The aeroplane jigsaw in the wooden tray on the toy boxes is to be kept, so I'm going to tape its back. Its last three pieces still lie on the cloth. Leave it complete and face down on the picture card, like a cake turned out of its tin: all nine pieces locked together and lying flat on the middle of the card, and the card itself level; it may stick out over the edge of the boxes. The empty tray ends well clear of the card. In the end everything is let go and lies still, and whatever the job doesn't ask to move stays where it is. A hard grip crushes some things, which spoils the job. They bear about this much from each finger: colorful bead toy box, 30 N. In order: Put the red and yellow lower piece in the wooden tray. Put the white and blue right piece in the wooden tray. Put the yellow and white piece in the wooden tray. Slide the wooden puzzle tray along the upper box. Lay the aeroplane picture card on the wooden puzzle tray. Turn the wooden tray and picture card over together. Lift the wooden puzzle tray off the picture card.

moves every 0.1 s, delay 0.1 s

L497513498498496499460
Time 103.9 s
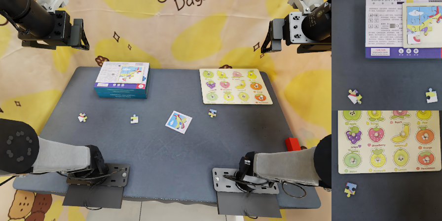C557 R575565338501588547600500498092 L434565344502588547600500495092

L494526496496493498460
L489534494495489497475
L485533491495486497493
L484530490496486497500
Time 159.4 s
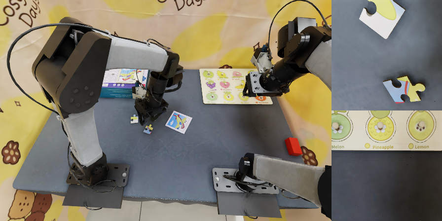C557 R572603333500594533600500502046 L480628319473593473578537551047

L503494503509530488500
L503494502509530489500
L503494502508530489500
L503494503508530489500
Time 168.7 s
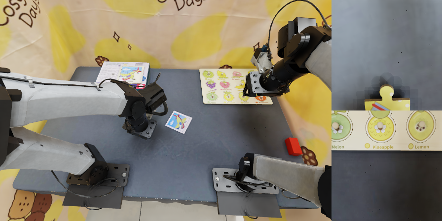C557 R572603333500594533600500502046 L477635311500600508594503467028

L514452524505478493490
L510457528504474494490
L507461531503472495490
L505466535503471495490
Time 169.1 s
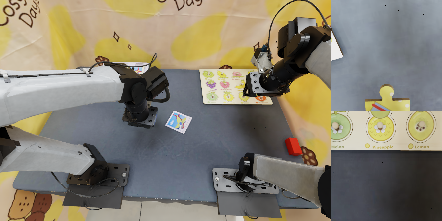C557 R572603333500594533600500502046 L479624317500600508599501488028

L503470536503472496490
L502473538503472496490
L501475539502472497490
L501477540503472497490
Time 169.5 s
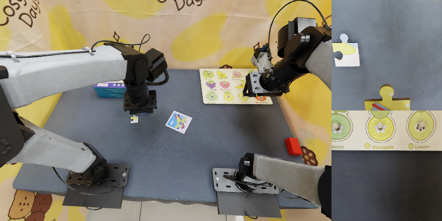C557 R572603333500594533600500502046 L478619326497600506599501517028

L501478540503472497490
L499479540503472498490
L498480540504471498490
L498482541504471499490
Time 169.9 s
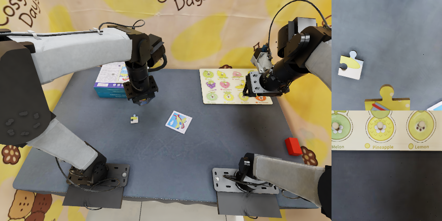C557 R572603333500594533600500502046 L477616336495600504590503543028

L497483541504471499490
L497484541505472499490
L496485541505472500490
L496485541505471500490
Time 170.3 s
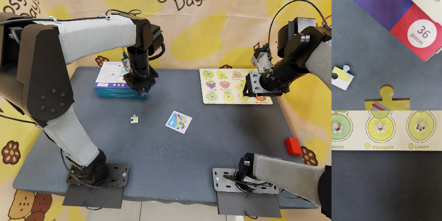C557 R572603333500594533600500502046 L476615346493600502575504566028

L495486541505471501490
L494487541505471501490
L494487541506471501490
L494488541506471501490
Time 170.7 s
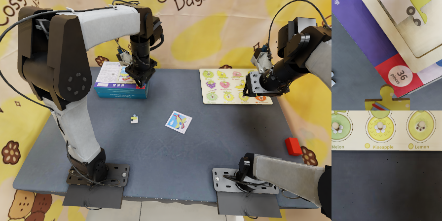C557 R572603333500594533600500502046 L475615357490599500554506584028

L493488540506471502490
L493490541506470502490
L492491539506471502490
L493491530506478501490
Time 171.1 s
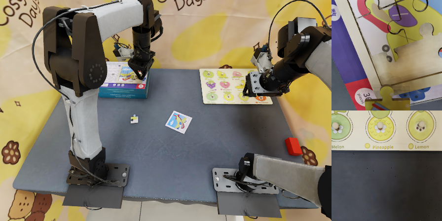C557 R572603333500594533600500502046 L474615367487599497528506596028

L494492526506483501490
L495492524506487501490
L495493525505489500490
L493494522504490500490
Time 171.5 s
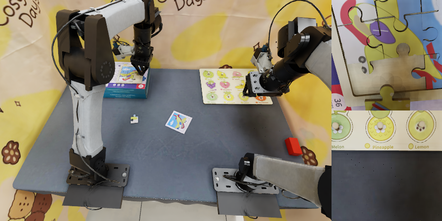C557 R572603333500594533600500502046 L473616373485599497515505599028

L494492517504493500490
L494494512504495500490
L494495509504497500490
L493498508504498500490
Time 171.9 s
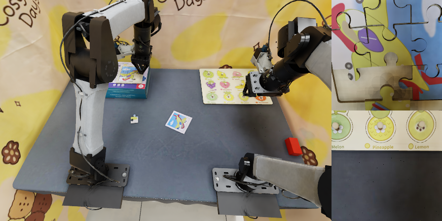C557 R572603333500594533600500502046 L472616375485599497510505599028

L493498506503498500490
L493498504
L493497505503499500490
L493496505503499500490
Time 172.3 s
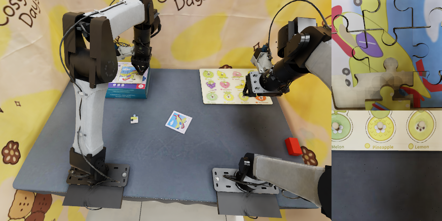C557 R572603333500594533600500502046 L472619375485599496509505599028

L494493505503499500490
L494491506504499500490
L495490506504499500490
L495490506504499500490
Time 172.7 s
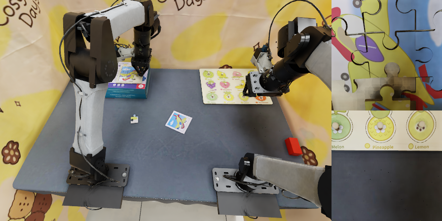C557 R572603333500594533600500502046 L472620375485599496509505599028

L495489506504499499490
L496490506504499499490
L498490505504499499490
L500490503503500499490
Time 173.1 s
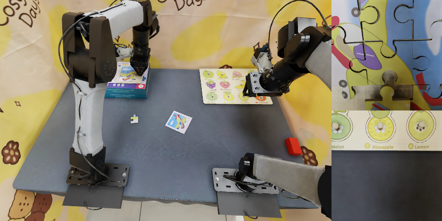C557 R572603333500594533600500502046 L470619376484599497508505600028

L501491502
L501492502
L501495502
L501497502
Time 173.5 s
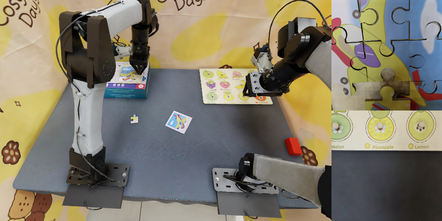C557 R572603333500594533600500502046 L470618376485599498508503600028

L501498502
hold
hold
hold
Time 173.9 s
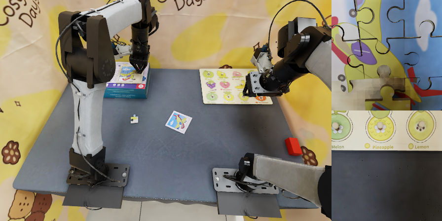C557 R572603333500594533600500502046 L470617377485599500508502600028

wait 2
L498503499
L497506499
L495507498499499500490
L494508496
L494508494
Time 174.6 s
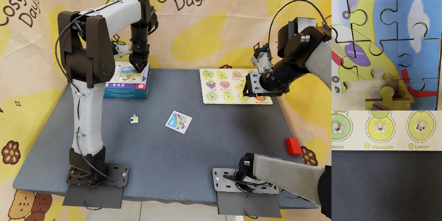C557 R572603333500594533600500502046 L470617378486599501507500600028

L496508493
L497506494
L498505494
L498505494
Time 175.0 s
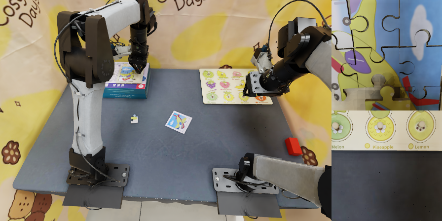C557 R572603333500594533600500502046 L469618378486599501507500600028

L498505494
L498505494
L498504495
L499502497
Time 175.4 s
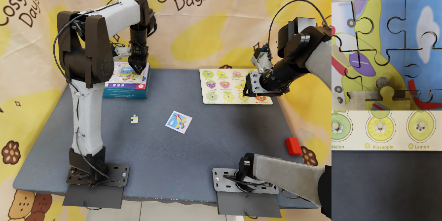C557 R572603333500594533600500502046 L469619376485599499507502600028

hold
hold
hold
hold
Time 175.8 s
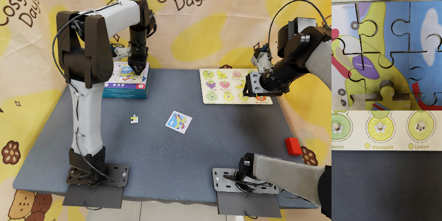C557 R572603333500594533600500502046 L468619376485599499507502600028

L502501500500499500490
L502502500
L502502500
L502502500
L502502499
L502502499
L502502499
L502501500
hold
L501502500
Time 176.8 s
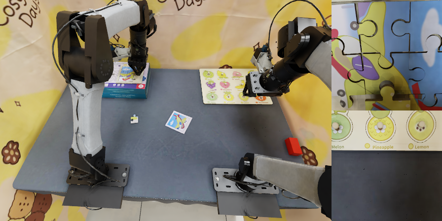C557 R572603333500594533600500502046 L468619376485599499506502600028

L501502500500498500490
L501502500
L501502499
L501502500
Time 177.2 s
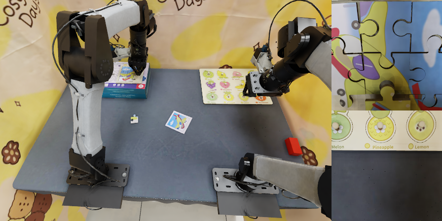C557 R572603333500594533600500502046 L468619376485599499505502600028

L501502499
L501502499
L500502500
L500502500
L500502499
L500502499
L500502499
hold
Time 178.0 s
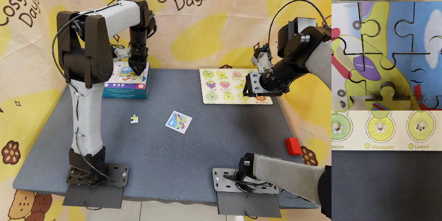C557 R572603333500594533600500502046 L468620376485599499504502600028

hold
L501501500500500500514
L501501500500500500513
L500500500500500500509
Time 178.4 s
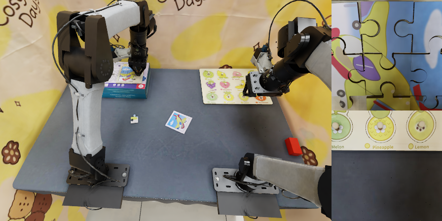C557 R572603333500594533600500502046 L468620376485599499504502600039

hold
hold
hold
L501495500500500500506
L502489500500500500506
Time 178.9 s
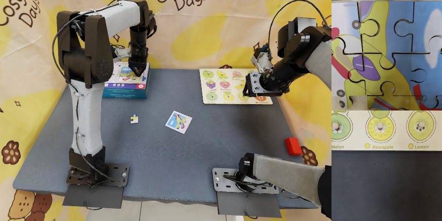C557 R572603333500594533600500502046 L468620376485599499504502600042

L507482501
L512475503
L511481506
L507492505
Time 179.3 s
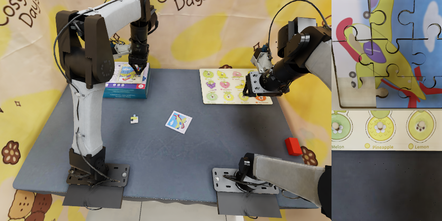C557 R572603333500594533600500502046 L471613376485599500505501600045

L502501504
L500502503
L500501503
L500500503
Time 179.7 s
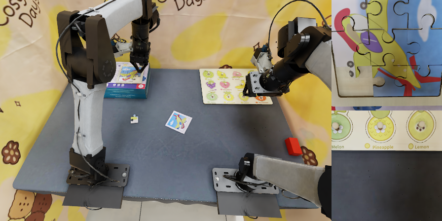C557 R572603333500594533600500502046 L472613376485599500505501600045

L500500503
hold
hold
hold
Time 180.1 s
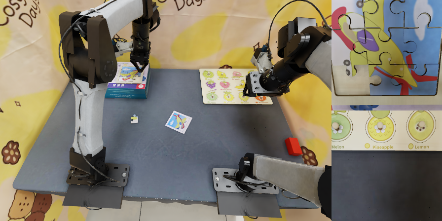C557 R572603333500594533600500502046 L472613377485599500505501600045

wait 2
L498498492499508500500
L498497484499516499500
L496497475498522499500
L497490473500527497500
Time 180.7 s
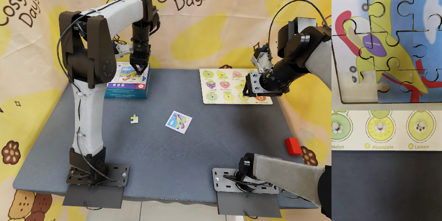C557 R572603333500594533600500502046 L471616373485599496513506599045

L498485473502529497500
L499487472502530497500
L499491471501531498500
L499494471501531498500
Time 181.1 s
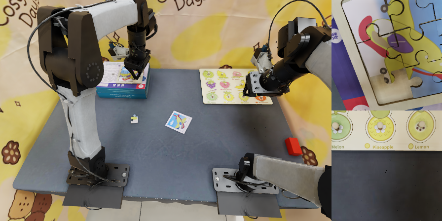C557 R572603333500594533600500502046 L470614365487599500537504593045

L498496471501531498500
L498496471501531498500
L498496471501531499500
L498497471502531499500
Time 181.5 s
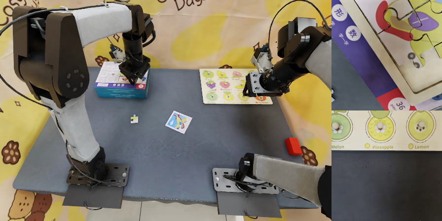C557 R572603333500594533600500502046 L469614356490599503561504580045

L498498472502531499500
L498499471502531499500
L498500472502531499500
L498502472502531500500
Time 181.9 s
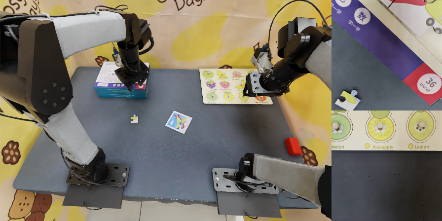C557 R572603333500594533600500502046 L468615348492600506580503560045

L498503472502531500500
L498504472502531500500
L498505472503531500500
L498506473503531500500
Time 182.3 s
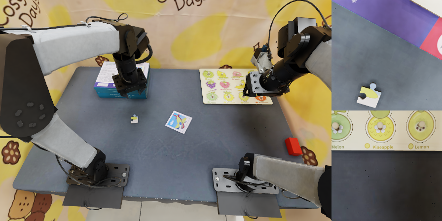C557 R572603333500594533600500502046 L467617340494599509593502537045

L497512470503527500500
L497516469502522500500
L497515472501516500500
L498516480501511500500
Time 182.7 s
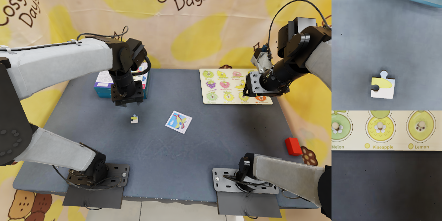C557 R572603333500594533600500502046 L466621331496599510599502516045

L499517488502507500500
L499517489501505500500
L498514490501504500500
L498512492501504500500
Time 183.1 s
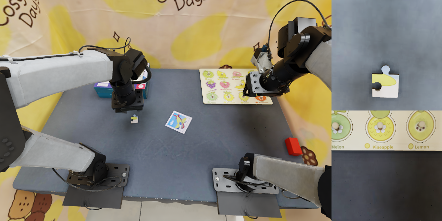C557 R572603333500594533600500502046 L466626329497599511599502513045

L499511493502503500500
L499510493502503500500
L498510492501503500500
L497510493
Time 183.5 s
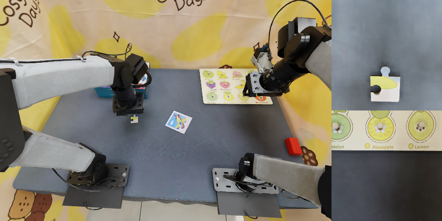C557 R572603333500594533600500502046 L466629328497599511599502512045

L498508494
L498505495
L498503495
L499503495
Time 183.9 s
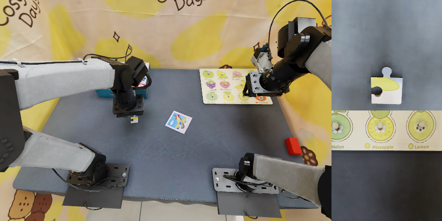C557 R572603333500594533600500502046 L466630327497599511599502512045

L499503496502502500500
L499503496
L498501497
hold
hold
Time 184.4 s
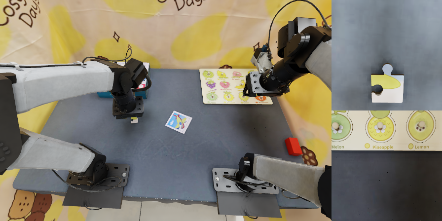C557 R572603333500594533600500502046 L466630326497599512599501511045

hold
hold
hold
hold
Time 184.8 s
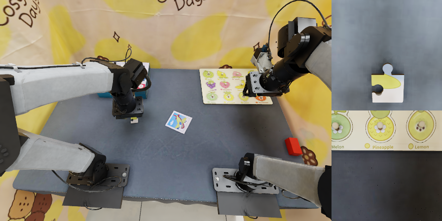C557 R572603333500594533600500502046 L466630326497599512599502511045

L499508500
L499514500
L497517498
L497516497
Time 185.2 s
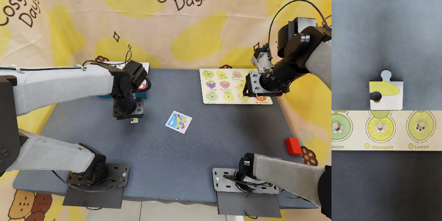C557 R572603333500594533600500502046 L466633327498599515599500510045

L497515497497500501500
L497514498497500501500
L497511498497500501500
L498511497497500501500
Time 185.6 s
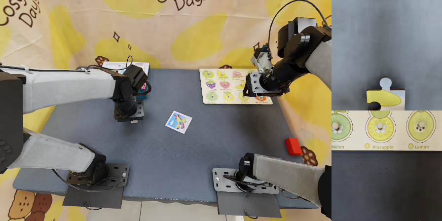C557 R572603333500594533600500502046 L466636327498599515600500509045

L498511498
L498511498497499501500
L498511497497499501500
L498508497497499501500
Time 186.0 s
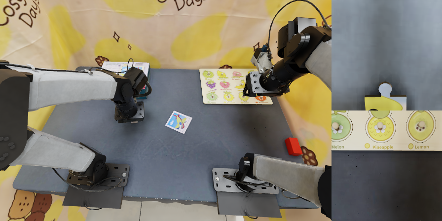C557 R572603333500594533600500502046 L466638327498599515600501509045

L498506497497499501500
L498505498
L498505498
L498505498
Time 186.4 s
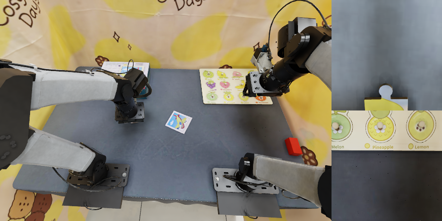C557 R572603333500594533600500502046 L466639327498599514600501509045

L499503499
L499502499
L499502499
L499502499
L499502499
L499502499
L499502499
L499502499
L499502499
L499502499
L499502499
L499502499499499500492
L499502499499499500492
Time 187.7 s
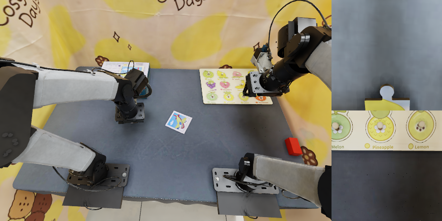C557 R572603333500594533600500502046 L466639326498599513600501509042

L498502499499499500484
L497502499499499501484
L497502499499499501484
L497502499499499501484
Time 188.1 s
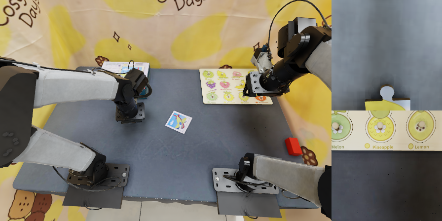C557 R572603333500594533600500502046 L466639327499599513600500509028

L497502498499499501492
L497502498499499501492
L497502499499499501492
L497502499
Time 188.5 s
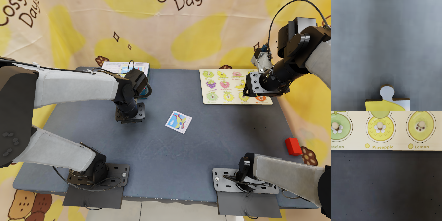C557 R572603333500594533600500502046 L466639327499599513600500509028

L497502499
L497502498
L497502498
L497502499
L497502499
L497502498
L497502499
L497502499
L497502499
L497502499
L497502498
L498498501501499500490
L499494502503499499490
L499486502
L499478502
L501462505503501499490
